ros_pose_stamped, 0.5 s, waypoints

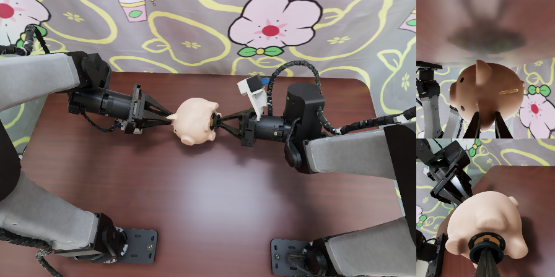R 285 -5 99, 20 95 -23, 69 -30 -65, 1. L 288 126 104, 4 -87 -49, 100 5 -2, 19. Camera 52 -3 560, 38 5 -92, 7 -100 -3
right_pose: {position: {x: 0.2851, y: -0.0046, z: 0.0988}, orientation: {x: -0.745, y: -0.244, z: -0.307, w: 0.539}}
right_gripper: {position: 0.0008}
left_pose: {position: {x: 0.2880, y: 0.1263, z: 0.1045}, orientation: {x: 0.591, y: 0.629, z: -0.353, w: 0.361}}
left_gripper: {position: 0.0186}

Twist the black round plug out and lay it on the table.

right_pose: {position: {x: 0.2750, y: -0.0524, z: 0.1034}, orientation: {x: -0.811, y: -0.268, z: -0.257, w: 0.453}}
right_gripper: {position: 0.0000}
left_pose: {position: {x: 0.2877, y: 0.1263, z: 0.1042}, orientation: {x: 0.591, y: 0.629, z: -0.353, w: 0.360}}
left_gripper: {position: 0.0000}
